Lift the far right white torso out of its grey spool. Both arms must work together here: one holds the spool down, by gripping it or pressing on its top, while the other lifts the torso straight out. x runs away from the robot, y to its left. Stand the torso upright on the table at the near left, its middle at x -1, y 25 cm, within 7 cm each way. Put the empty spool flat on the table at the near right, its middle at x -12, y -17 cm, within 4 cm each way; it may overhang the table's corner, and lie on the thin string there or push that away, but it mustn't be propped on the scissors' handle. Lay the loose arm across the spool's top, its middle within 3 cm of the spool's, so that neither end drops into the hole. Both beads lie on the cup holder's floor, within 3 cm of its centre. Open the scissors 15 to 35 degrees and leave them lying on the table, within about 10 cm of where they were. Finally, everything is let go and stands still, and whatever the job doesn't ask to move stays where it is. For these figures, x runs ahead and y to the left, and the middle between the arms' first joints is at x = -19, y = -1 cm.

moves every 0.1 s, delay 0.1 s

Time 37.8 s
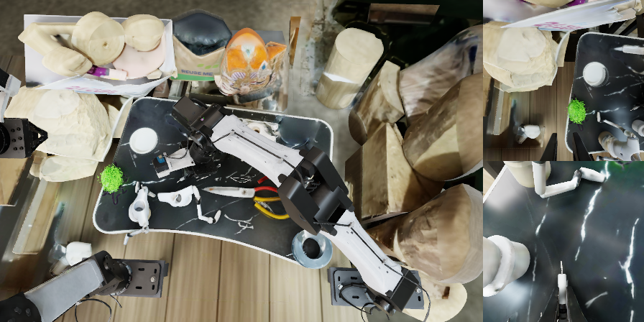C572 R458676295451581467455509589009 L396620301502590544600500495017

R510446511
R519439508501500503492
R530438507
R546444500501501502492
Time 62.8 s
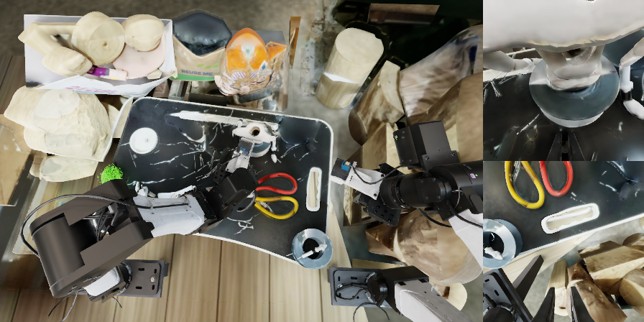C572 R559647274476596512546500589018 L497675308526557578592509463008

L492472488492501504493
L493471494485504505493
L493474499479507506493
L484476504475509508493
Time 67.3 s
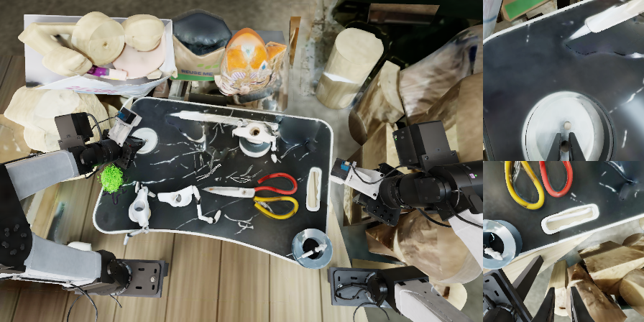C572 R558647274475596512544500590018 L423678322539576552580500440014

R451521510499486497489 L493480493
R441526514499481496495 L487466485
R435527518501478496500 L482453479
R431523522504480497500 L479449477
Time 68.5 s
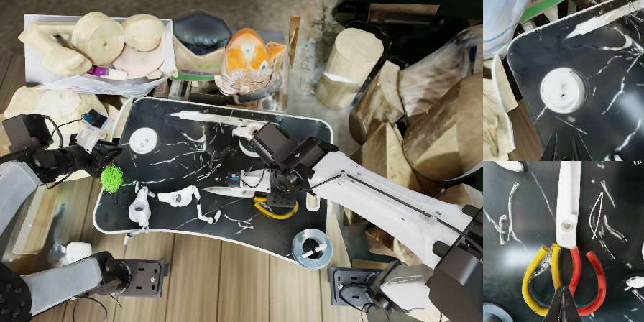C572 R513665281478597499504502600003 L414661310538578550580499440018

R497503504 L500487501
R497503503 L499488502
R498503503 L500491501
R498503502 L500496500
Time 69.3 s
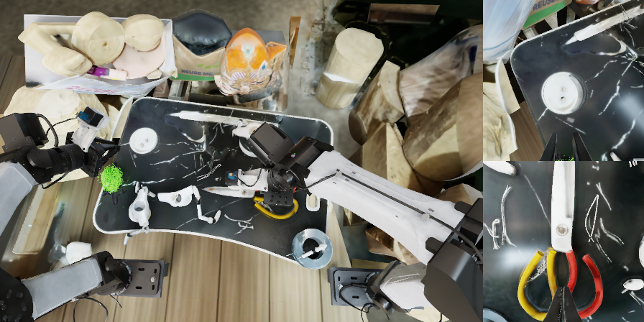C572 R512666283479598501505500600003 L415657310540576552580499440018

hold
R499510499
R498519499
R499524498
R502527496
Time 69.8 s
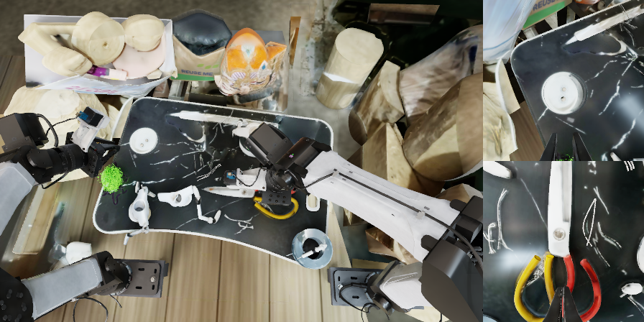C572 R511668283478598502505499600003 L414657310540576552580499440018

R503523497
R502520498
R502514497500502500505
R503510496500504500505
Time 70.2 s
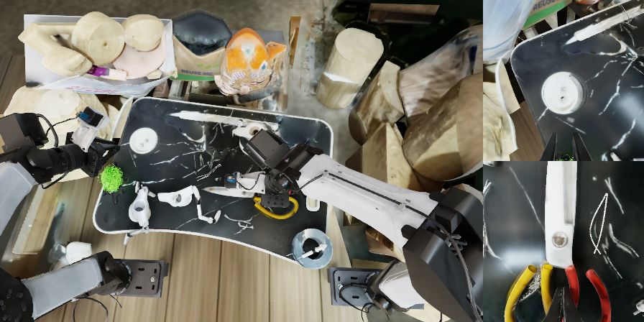C572 R510674283478598501505500600004 L414657310540576552580499440018

R503506496500506500509
R503505497500507500507
R503503498500507500509
R503502496500507500506
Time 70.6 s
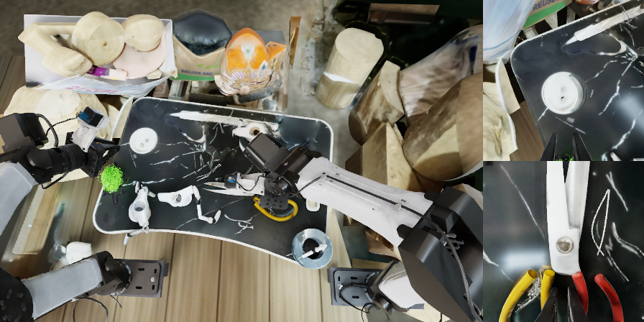C572 R510676283478598502510500599014 L414657310540576552580499440018

R503502495499505500509
R504502494499504500506
R504501493
R504501493
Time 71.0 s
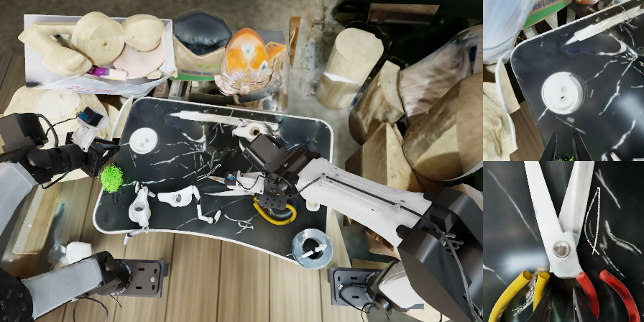C572 R510676283479598504515499599023 L414657310540576552580499440018

R504501493
R504501493
R503500493
R502500494
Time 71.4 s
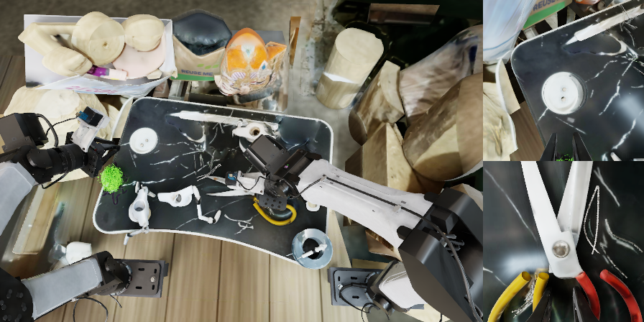C572 R510676283478597505517498599023 L414657310540576552580499440018

R502500495
R502500496
R502500497
R501500497
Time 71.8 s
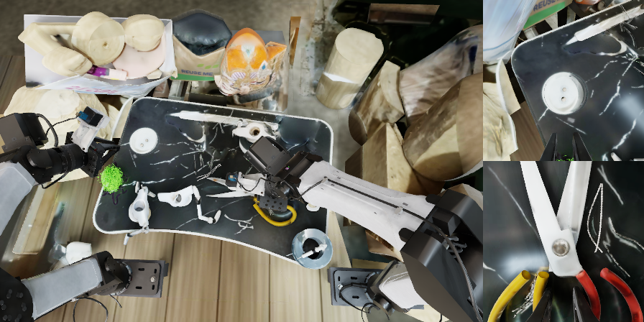C572 R511676282478597505516499599023 L414657311540576552580499440018

R500499498
R500500498
hold
hold
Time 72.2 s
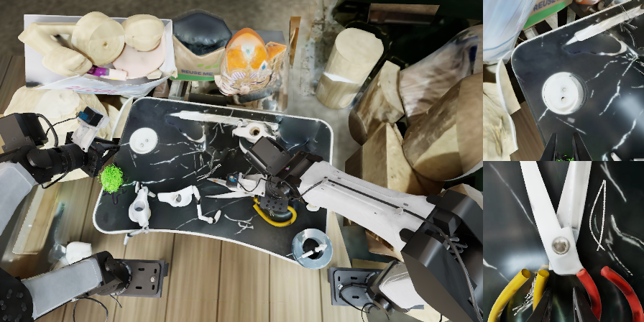C572 R511676282479598504516499599023 L414657311540576552580500440018

hold
hold
hold
hold
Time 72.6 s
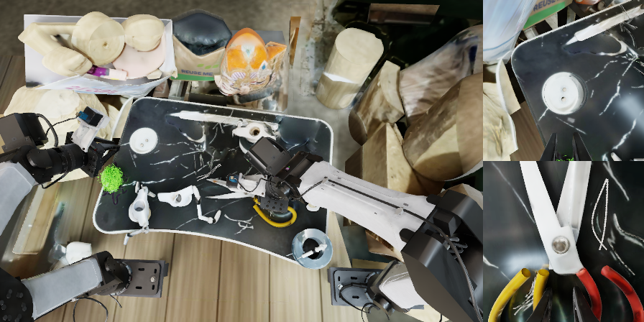C572 R511676282479598504516500599023 L414657311540576552580500440018

hold
R499489501
R500478501
R505463501
R509450502
R522447503
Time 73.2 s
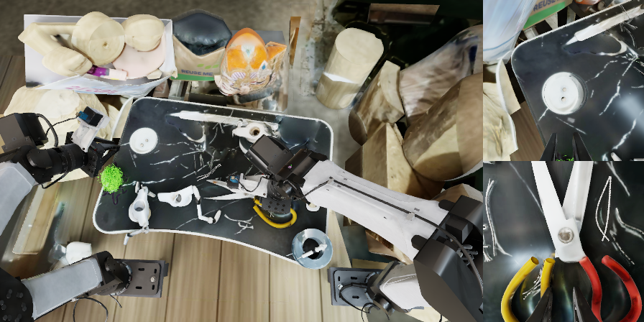C572 R512671280479598501516502599023 L414657311540576552580500440018

R534449501
R546457499
R549461498
R542468498501498498500
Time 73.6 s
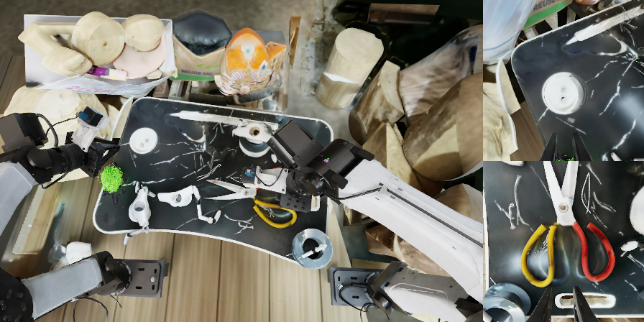C572 R522655279477597503517501598023 L414657311540576552580500440018

R534474498501497498500
R522482500501497498500
R515487502
R508491505
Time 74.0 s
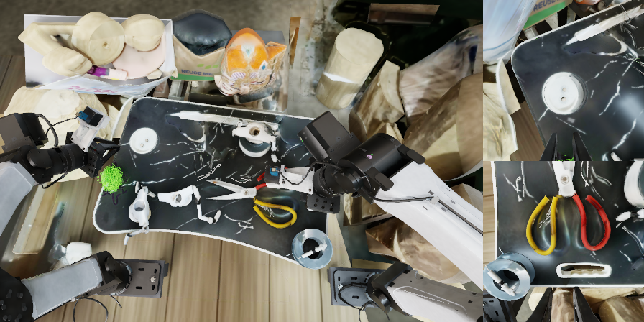C572 R532648277479598502517502599023 L414657311540576552580500440018

R505493507
R502493509503500501500
R501493510504500501500
R500493510504500501500
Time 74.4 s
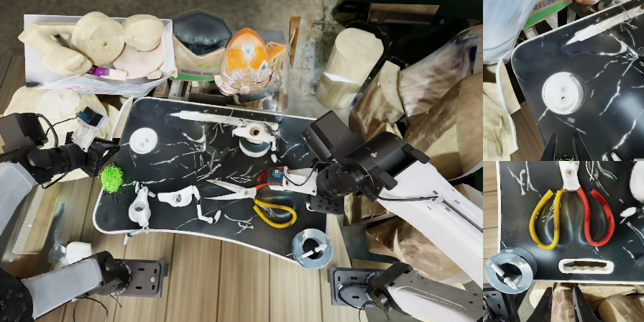C572 R533648276480598500515503599023 L414657311540576552580500440018

R500493510504500501500
R500495509504500501500
R501497506
R501499504
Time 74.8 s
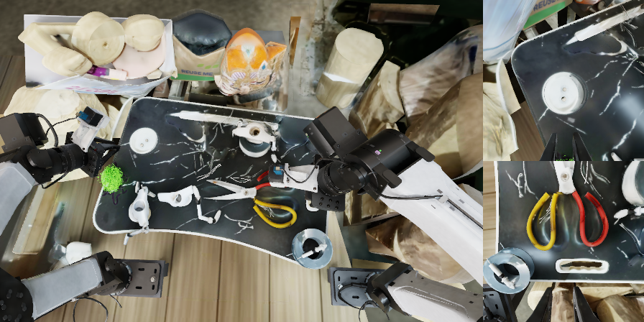C572 R533646277478598502515502599023 L414657311540576552580500440018

R501500503
R501500503
R500500502
R500500502
hold
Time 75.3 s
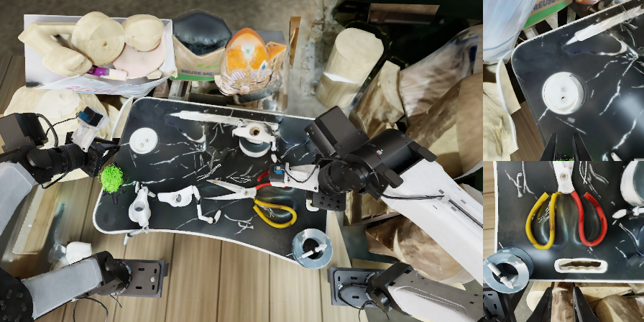C572 R533646278478598502515501599023 L414657311540576552580500440018

hold
hold
hold
hold
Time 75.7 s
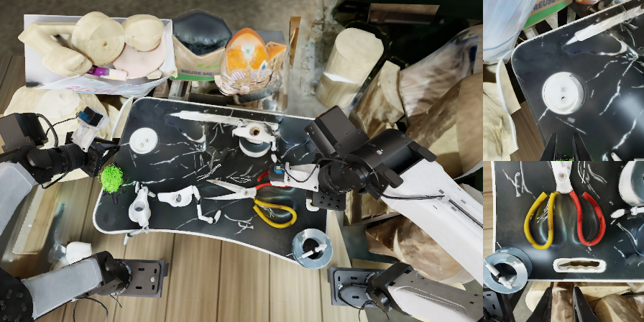C572 R533646278479598503515500599023 L414657311540576552580500440018

hold
hold
hold
hold
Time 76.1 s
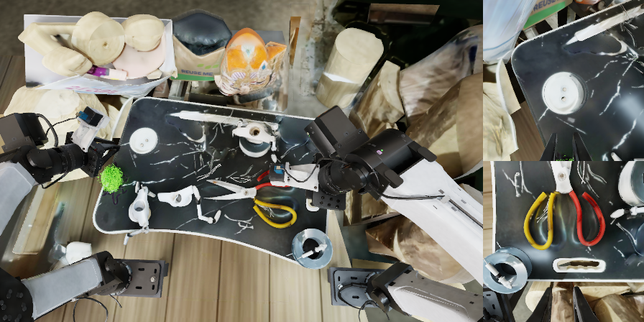C572 R533646278479598503515500599023 L414657311540576552580500440018

hold
hold
hold
hold
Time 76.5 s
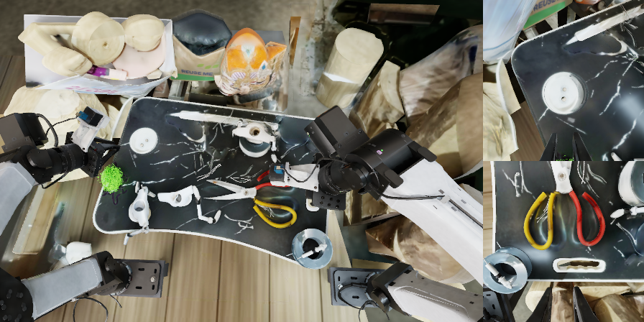C572 R533646278479598503515500599023 L414657311540576552580500440018

hold
hold
hold
hold
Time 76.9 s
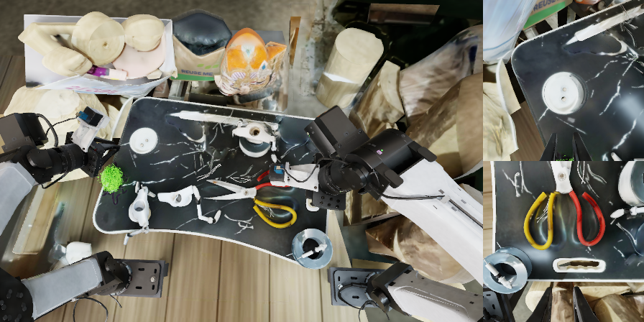C572 R533646278479598503515500599023 L414657311540576552580500440018

done
